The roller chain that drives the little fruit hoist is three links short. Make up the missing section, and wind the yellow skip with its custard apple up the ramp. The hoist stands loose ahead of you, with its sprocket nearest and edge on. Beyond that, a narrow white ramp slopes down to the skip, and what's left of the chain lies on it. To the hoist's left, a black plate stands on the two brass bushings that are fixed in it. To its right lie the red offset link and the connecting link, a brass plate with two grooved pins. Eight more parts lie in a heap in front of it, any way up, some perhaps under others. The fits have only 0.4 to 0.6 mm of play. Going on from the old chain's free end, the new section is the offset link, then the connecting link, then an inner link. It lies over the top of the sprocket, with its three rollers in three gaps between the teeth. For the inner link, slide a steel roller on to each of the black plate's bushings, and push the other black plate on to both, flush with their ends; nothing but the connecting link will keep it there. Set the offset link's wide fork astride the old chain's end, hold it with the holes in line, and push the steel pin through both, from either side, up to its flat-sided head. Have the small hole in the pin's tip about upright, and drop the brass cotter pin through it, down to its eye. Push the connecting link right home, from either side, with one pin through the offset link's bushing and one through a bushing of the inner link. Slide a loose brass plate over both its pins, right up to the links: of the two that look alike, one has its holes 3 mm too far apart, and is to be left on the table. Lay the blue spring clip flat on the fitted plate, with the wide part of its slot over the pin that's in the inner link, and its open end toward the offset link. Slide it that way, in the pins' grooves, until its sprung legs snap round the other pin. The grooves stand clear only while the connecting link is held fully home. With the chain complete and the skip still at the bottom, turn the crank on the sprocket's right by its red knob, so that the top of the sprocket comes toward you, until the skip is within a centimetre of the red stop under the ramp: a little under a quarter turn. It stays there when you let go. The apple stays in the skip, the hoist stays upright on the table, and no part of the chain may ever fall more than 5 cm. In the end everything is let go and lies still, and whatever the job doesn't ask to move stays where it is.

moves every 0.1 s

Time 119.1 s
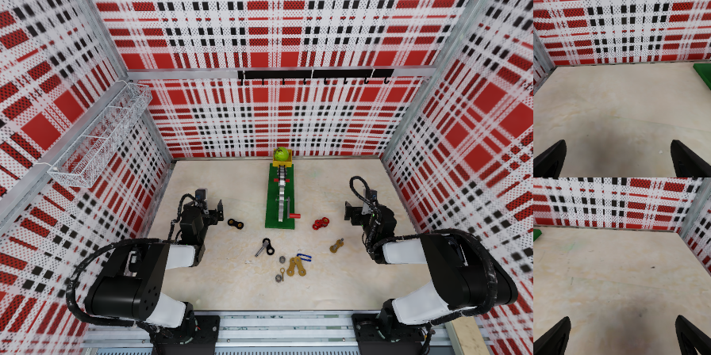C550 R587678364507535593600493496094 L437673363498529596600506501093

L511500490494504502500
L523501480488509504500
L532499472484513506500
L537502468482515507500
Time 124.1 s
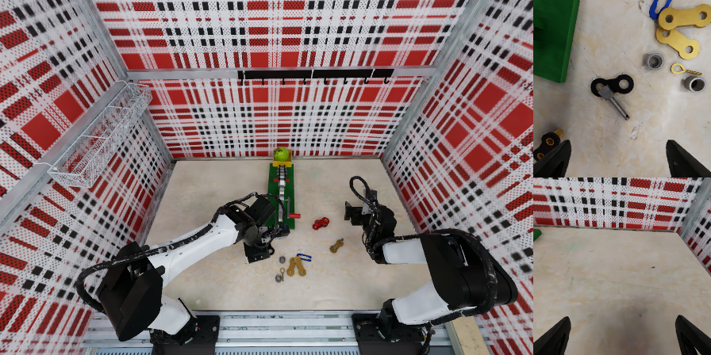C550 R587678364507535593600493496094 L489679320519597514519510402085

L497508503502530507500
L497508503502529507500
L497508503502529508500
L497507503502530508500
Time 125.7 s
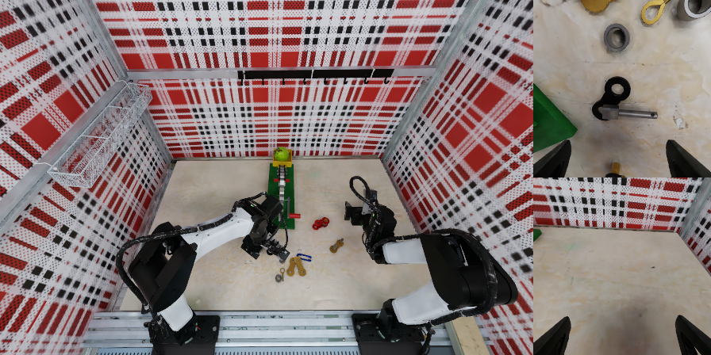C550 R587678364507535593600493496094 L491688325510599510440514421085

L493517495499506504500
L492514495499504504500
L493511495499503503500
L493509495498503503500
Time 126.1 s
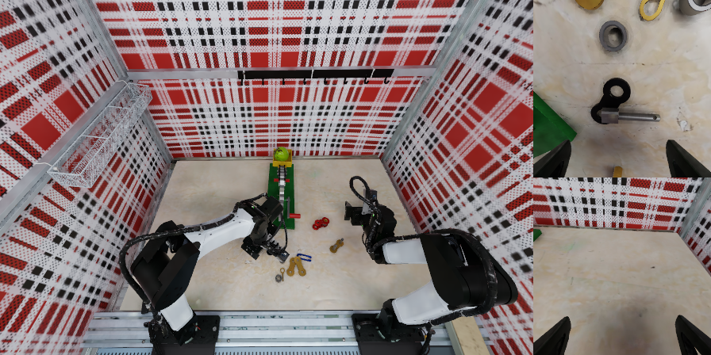C550 R587678364507535593600493496094 L491690325509599510438514423085

L493509494498503503500
L492509493498502503500
L492509494498502503500
L493507494498502503500
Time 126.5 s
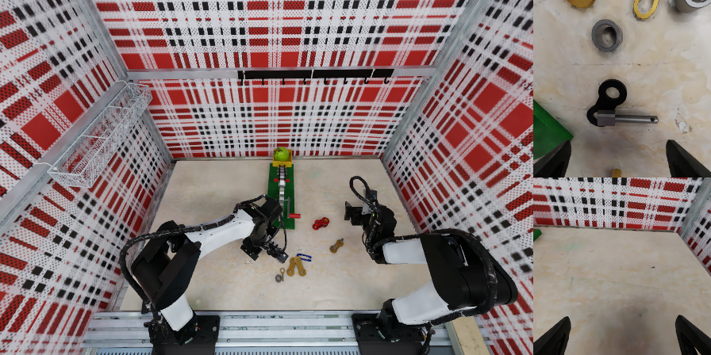C550 R587678364507535593600493496094 L490691325508599509437513424085

L496504497
L497502498
L498502499
L498501499
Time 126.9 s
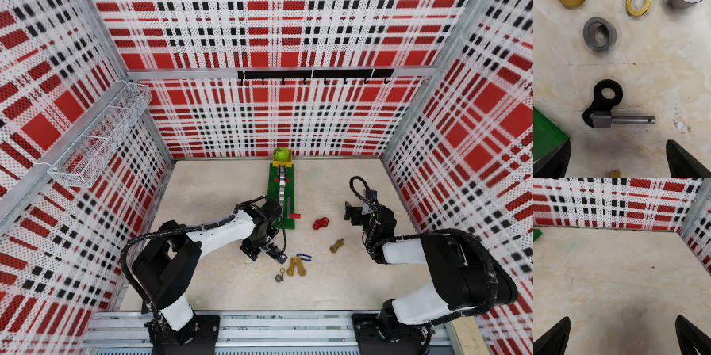C550 R587678364507535593600493496094 L489692324507599509436512424085

hold
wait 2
L499507499499500499494
L499512500499500498494
L500515500498501497500
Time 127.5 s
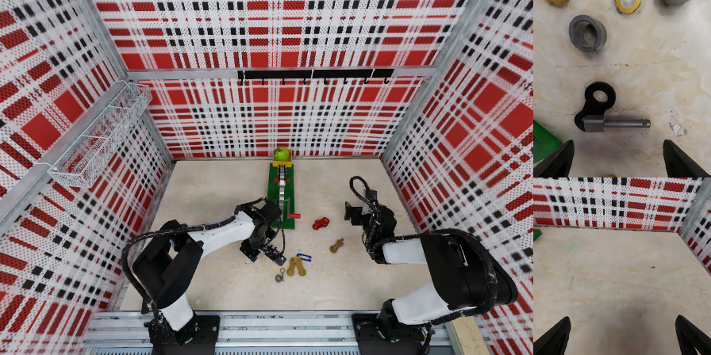C550 R587678364507535593600493496094 L488694323506600507435509425079

L503513503499501495500
L506509505499501494500
L507506505500501494500
L507506504500501495500
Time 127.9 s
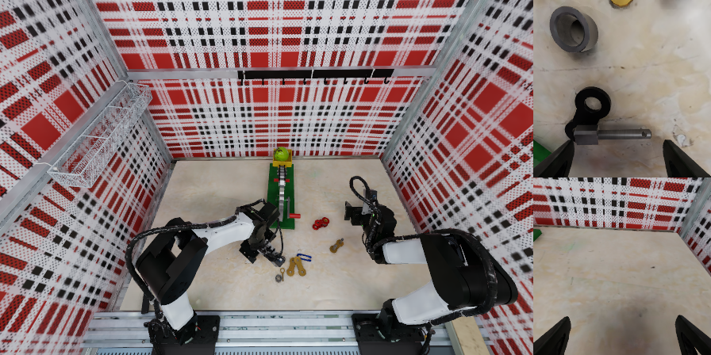C550 R587678364507535593600493496094 L488697323507600506434509425079

L506507503500500496500
L505508502500500496500
L505506502500500496500
L505503503500500496500
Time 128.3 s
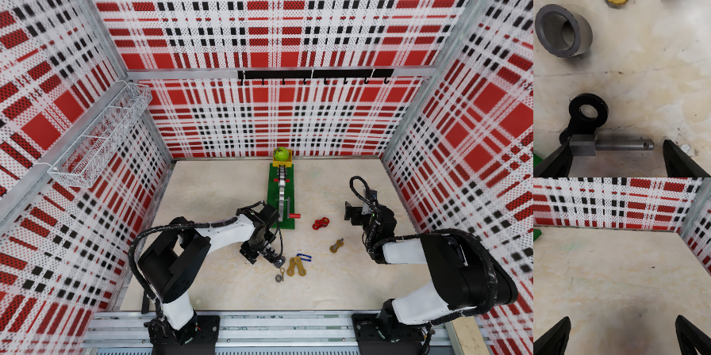C550 R587678364507535593600493496094 L488700323508599506434510426079

L505501503500499496500
L505500503500499497500
L504500502500499497500
L504500502500499497500
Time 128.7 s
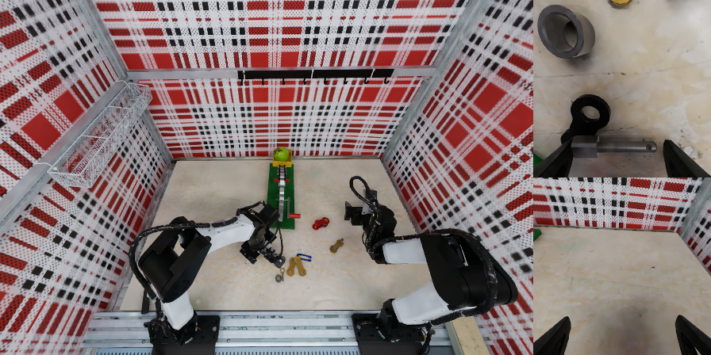C550 R587678364507535593600493496094 L488700323509599506434511426079

L503499502
L502500501
hold
hold
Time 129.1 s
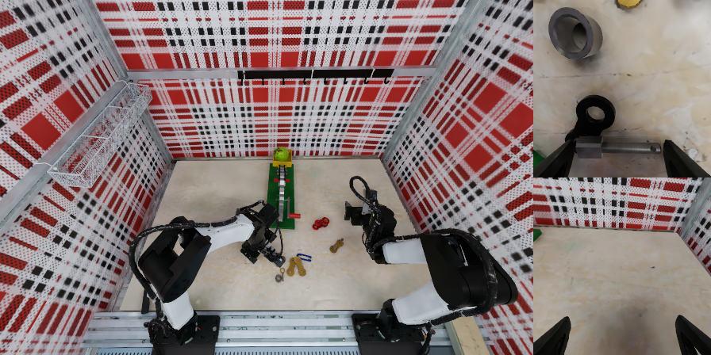C550 R587678364507535593600493496094 L489700324511599506435512425079

hold
L500500500500500500474
L500500500499500500474
L500499500500500500485
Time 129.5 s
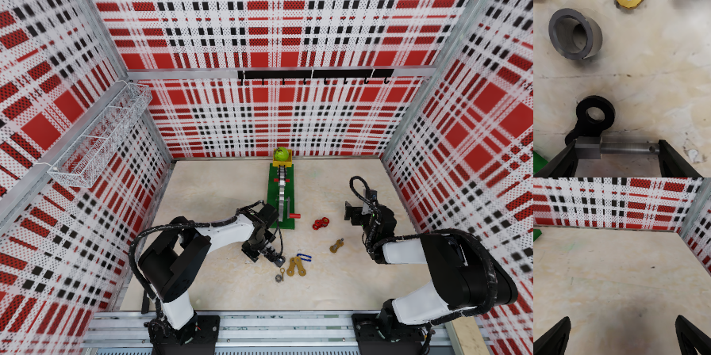C550 R587678364507535593600493496094 L489700324511599506435512425069

L500499500500500500485
L500499500500500500485
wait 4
L500486500500497500490
L499473499500494500490
L499471498499486500490
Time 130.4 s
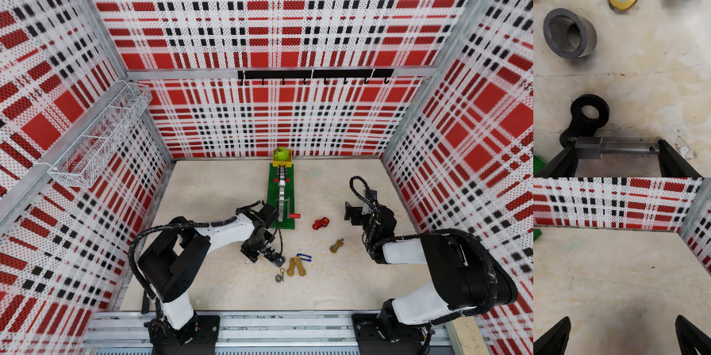C550 R587678364507535593600493496094 L488699323510599504437509423069

L500470501501479499490
L500476500501474499490
L498481499501472500490
L498482500502471500490
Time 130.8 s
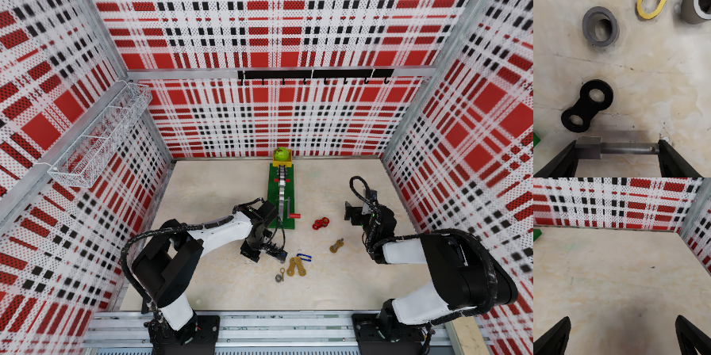C550 R587678364507535593600493496094 L487695322509600503453507412069

L499481501503470500490
L500480502503470499490
L500481502503470499490
L500482502503470499490
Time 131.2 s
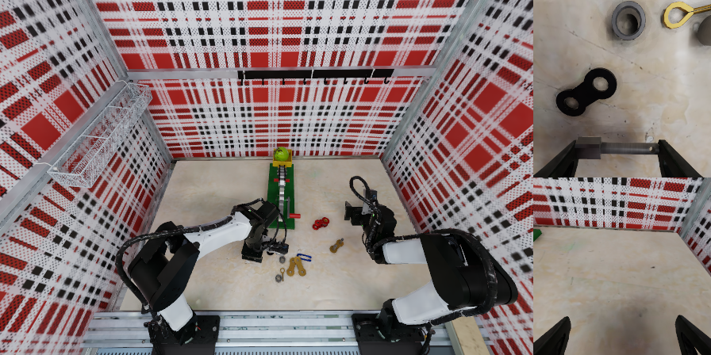C550 R587678364507535593600493496094 L486693320506600503480504402069

L500481502504470499490
L501482503504470499490
L501482503504470500490
L500484503504470500490
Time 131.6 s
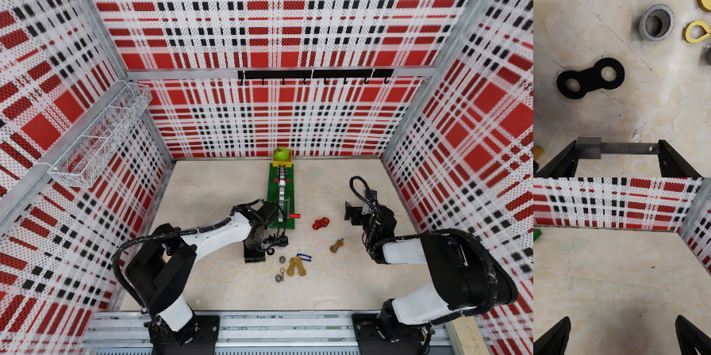C550 R587678364507535593600493496094 L485692318504600503511503401069

L500484503504470500490
L500485502504470499490
L500485502504470499490
L500486503504470499490
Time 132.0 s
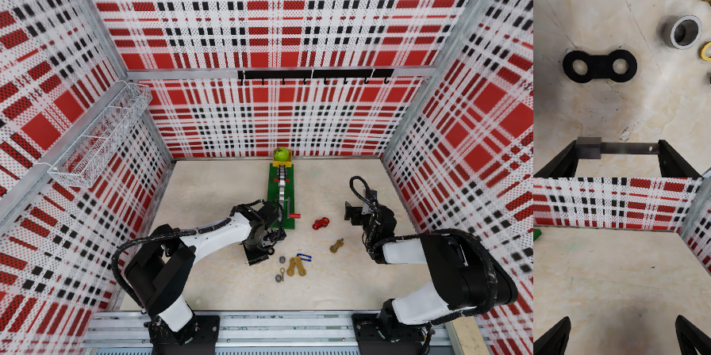C550 R587678364507535593600493496094 L484691317502600502539501408069

L500487502504470500490
L499489502504470500490
L499490502504470500490
L499491502504470500490
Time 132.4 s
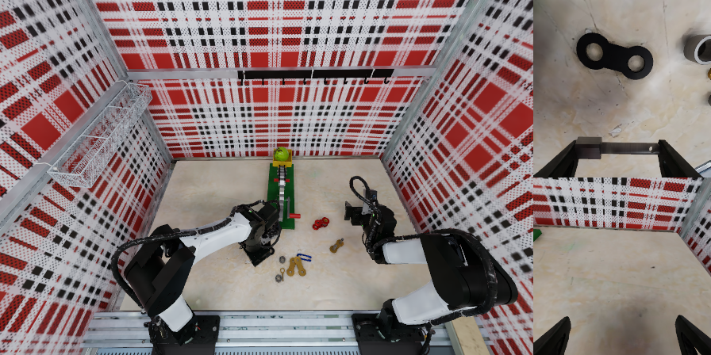C550 R587678364507535593600493496094 L483691316500600501563501423069

L499493501504470500490
L498494500504470501490
L497496499503470501490
L496498498503471501490
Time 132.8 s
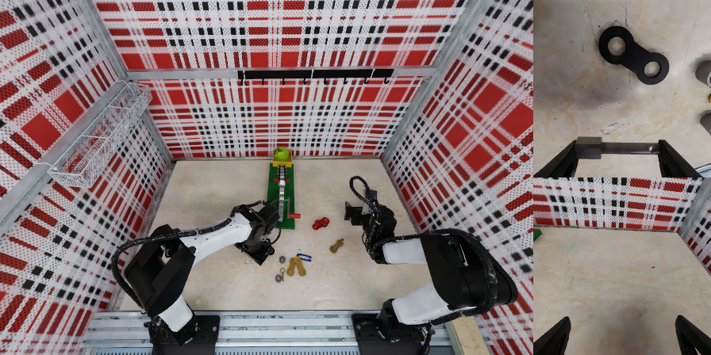C550 R587678364507535593600493496094 L483691316500600501583501444069

L495499498502471501490
L495501497502470501490
L496500498502470501490
L495503498502470501490
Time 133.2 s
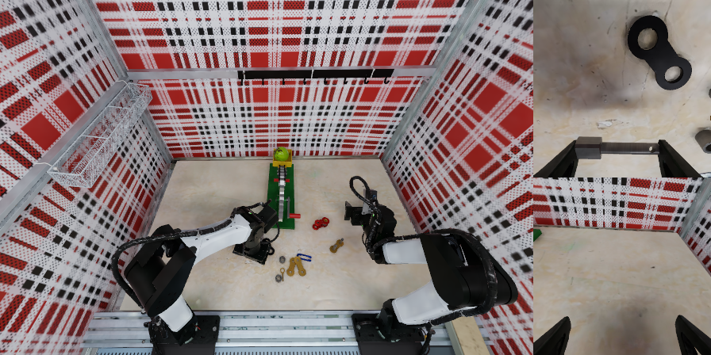C550 R587678364507535593600493496094 L482692314498600499595502469069

L496504499502470501490
L497507500502476501490
L498509501502482501490
L499510502503488501490
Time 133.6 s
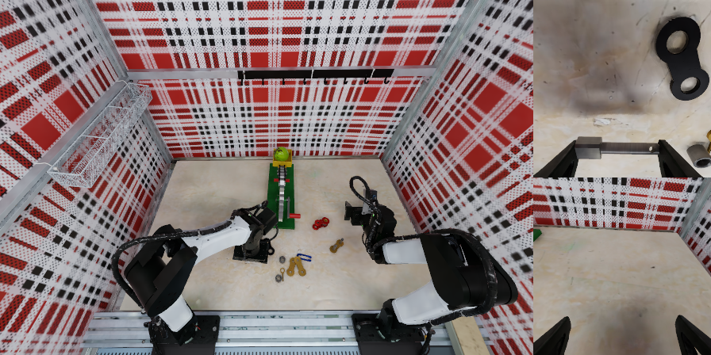C550 R587678364507535593600493496094 L481694313498600498600501490069

L498511502502491501490
L498511502502492501490
L499511503502493501490
L498511503502494501490
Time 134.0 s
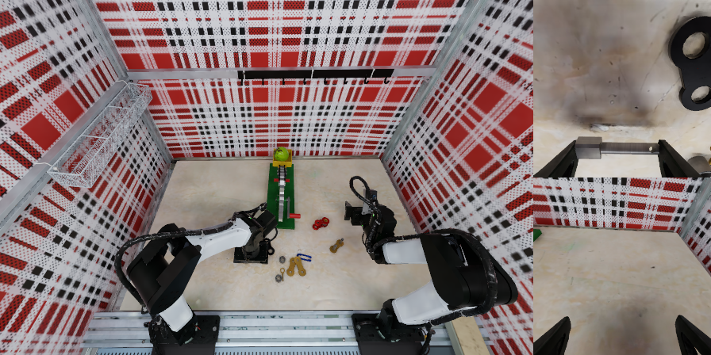C550 R587678364507535593600493496094 L481698312499600497600501497069

L498509503502495502490
L498506503503497502490
L498503504503498502490
L498502504503499502490
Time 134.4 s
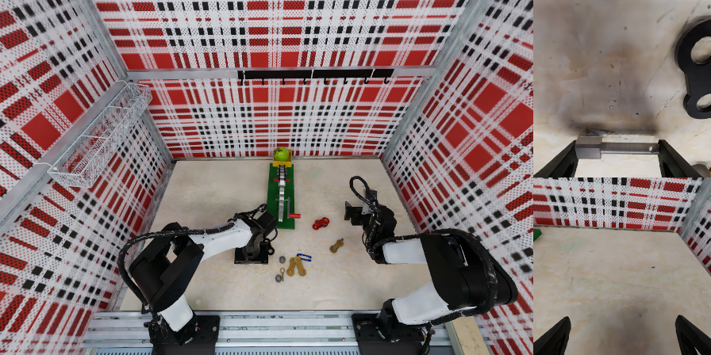C550 R587678364507535593600493496094 L482699312499600497600501500069

L497501503502499502490
L497501503502499502490
L497501502502499502490
L497501502
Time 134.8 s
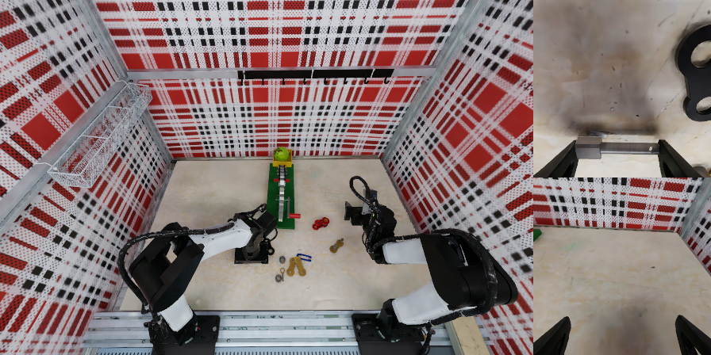C550 R587678364507535593600493496094 L481699313499600498600501501069

L497501501
L498500501
hold
hold
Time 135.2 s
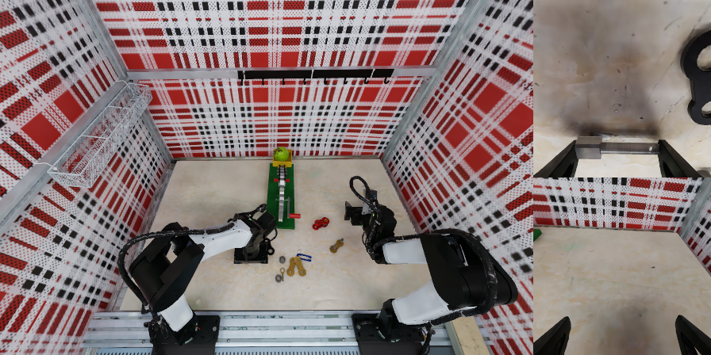C550 R587678364507535593600493496094 L481699313497600499600503501069

hold
L501502500
L500504500
L500505500
L500506500
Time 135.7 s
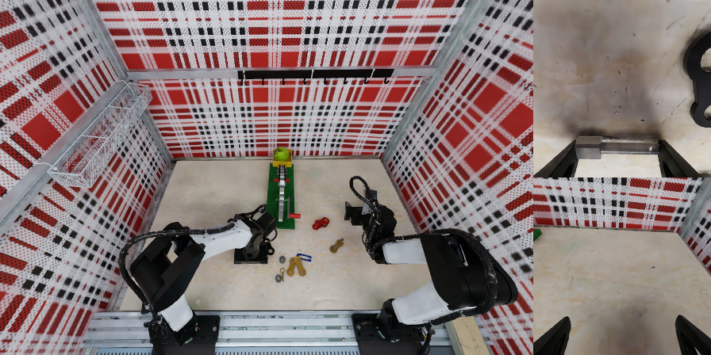C550 R587678364507535593600493496094 L481700313497600499600503501069

L501504500
L501503500
hold
hold
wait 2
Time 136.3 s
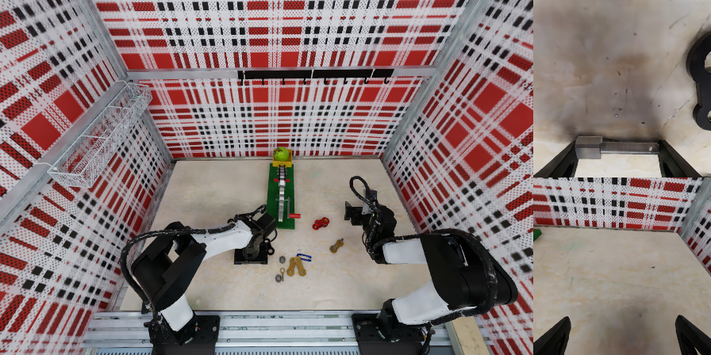C550 R587678364507535593600493496094 L481701313497600499600503501069

L501501501500500500514
L501501500500500500510
L501501500500500500507
hold
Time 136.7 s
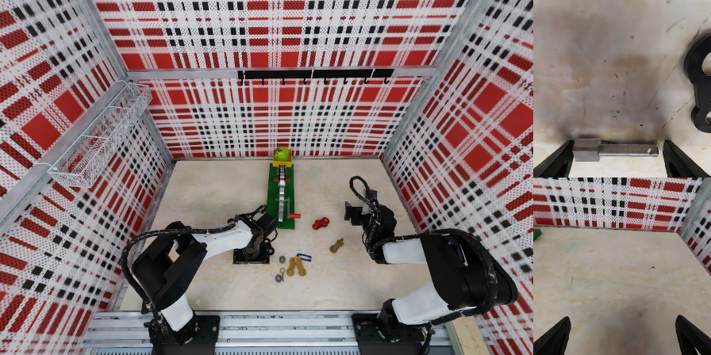C550 R587678364507535593600493496094 L481701313498600500600502502078

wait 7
L499487500
L499474500
L502457498500504500500
L509442499501507498500
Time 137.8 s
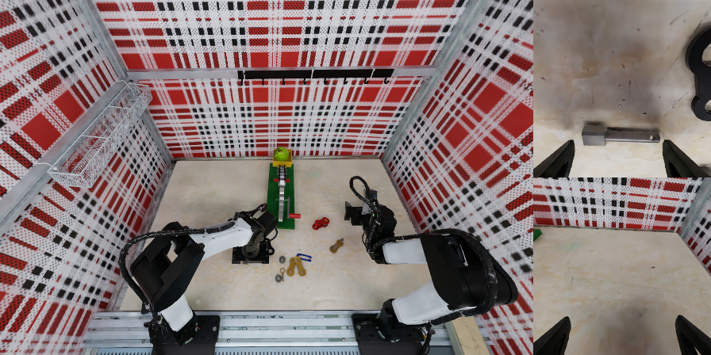C550 R587678364507535593600493496094 L480696313496600497600504501078

L516449497502514497500
L519464490501521498500
L519482485499525500500
L520489485499527500500
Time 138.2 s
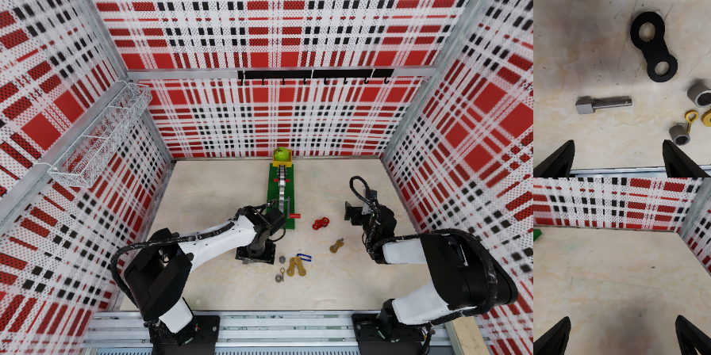C550 R587678364507535593600493496094 L485688311497600499599503488078

L523490492500528498461
L525493495500528498461
L526494498500528498479
L527493500500529498500
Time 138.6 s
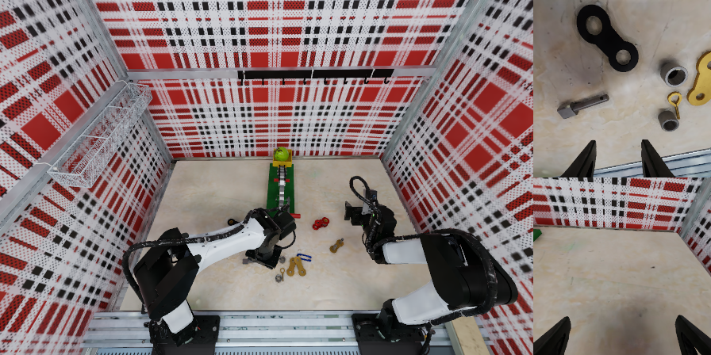C550 R587678364507535593600493496094 L493687308496600499592503460039

L527493503500529497500
L527493505500529497500
L527493507500529497500
L528494509500530497500
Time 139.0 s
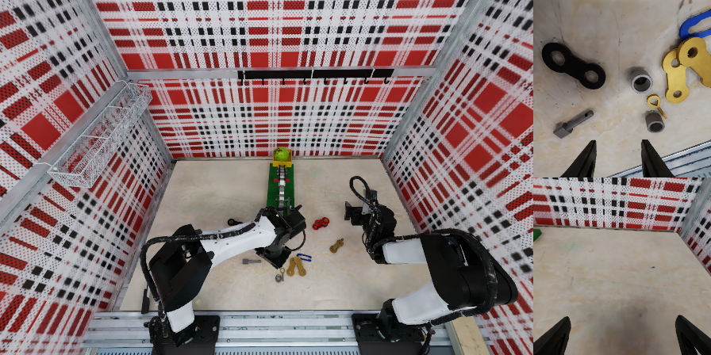C550 R587678364507535593600493496094 L499687309497600499581502441039

L528494510500530497500
L527494510500529497500
L520494507500523497500
L514499503499518498500
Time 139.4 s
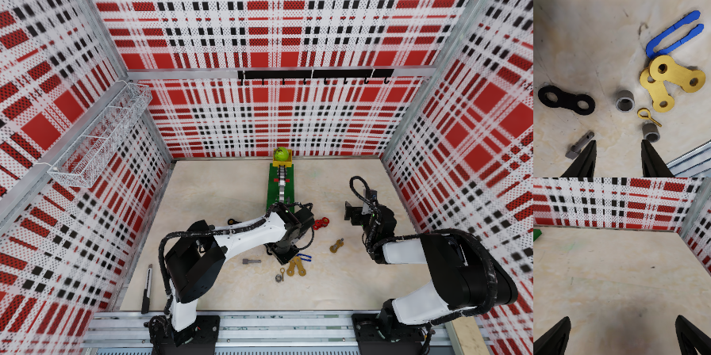C550 R587678364507535593600493495094 L506687313498600500564501423039

L510503501499513498500
L511506501499511498500
L512505502500509497500
L513504503501508496500
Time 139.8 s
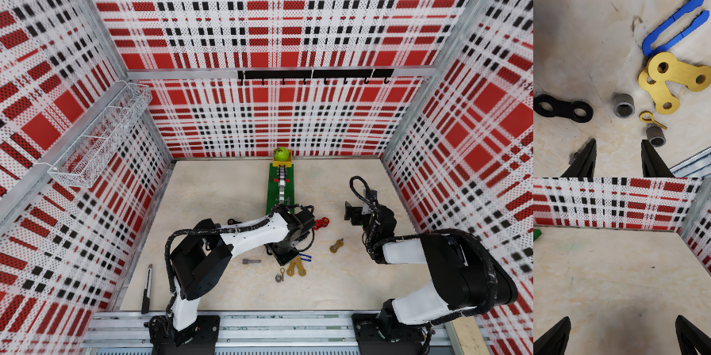C550 R587678364507535593600493495094 L506690313496600498558501418039

L514503504501507495500
L513504503501507495500
L513505502501507496500
L511503502501506496500
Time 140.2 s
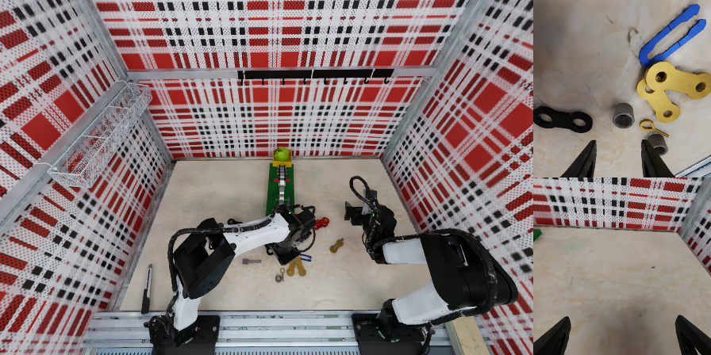C550 R587678364507535593600493495094 L507692314497600499555501416039

L509502501500505497500
L508500500500504497500
L507499500500504497500
L507498500500503497500
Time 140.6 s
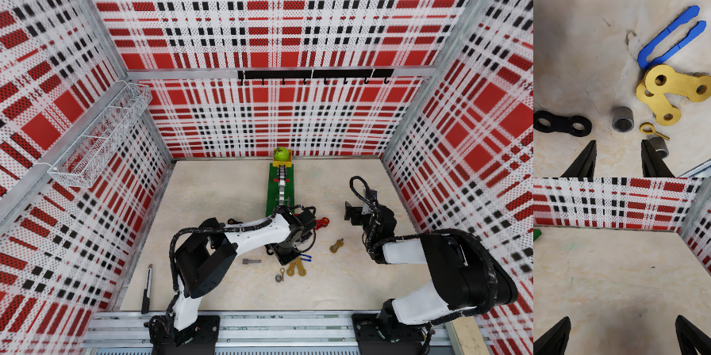C550 R587678364507535593600493495094 L508693314497600499554501416039

L507498500500503497500
L506498500500503498500
L505498499500502498500
L505498499
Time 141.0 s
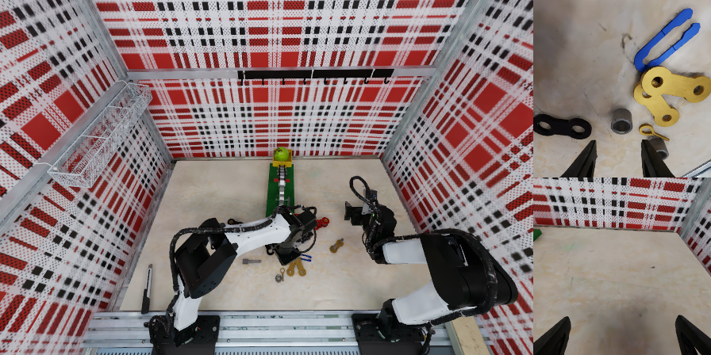C550 R587678364507535593600493495094 L508693314498600499552501414039

L504498500
L502498500
L502498501
L502498501
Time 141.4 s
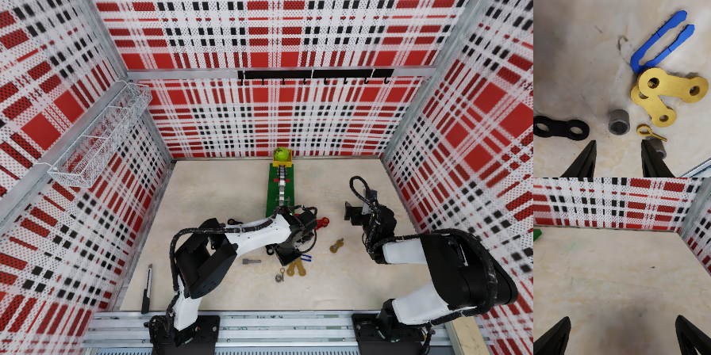C550 R587678364507535593600493495094 L509693314499600499551500414039

L501498501
hold
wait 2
L500506500500500500494
L499511500500500500494
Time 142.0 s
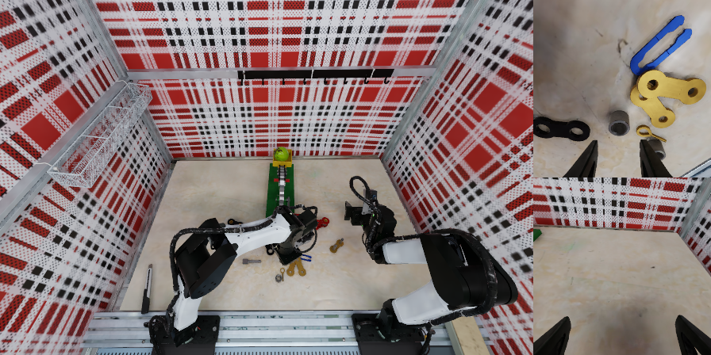C550 R587678364507535593600493495094 L510692314500600500551500414035

L499515500
L497519498
L494520496
L494517496
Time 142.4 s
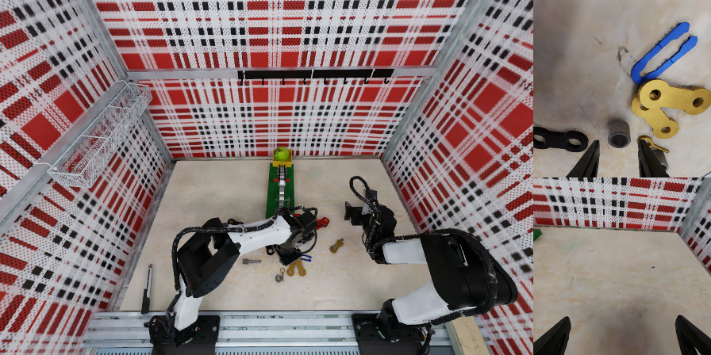C550 R587678364507535593600493495094 L510695315501600500551500414034

L495515497
L495515497
L494517496
L494515496
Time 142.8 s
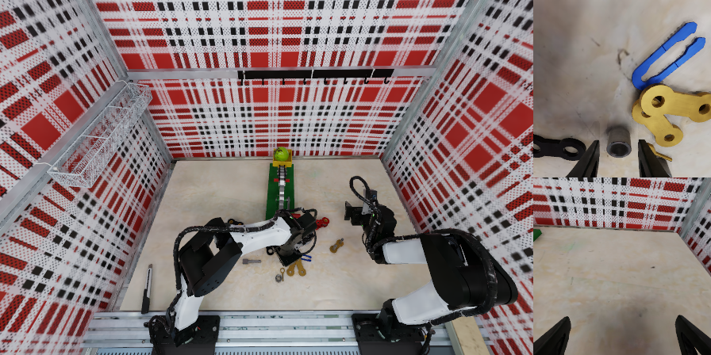C550 R587678364507535593600493495094 L511698315501600501551500414034

L494512496
L494509497
L494508496
L493508496
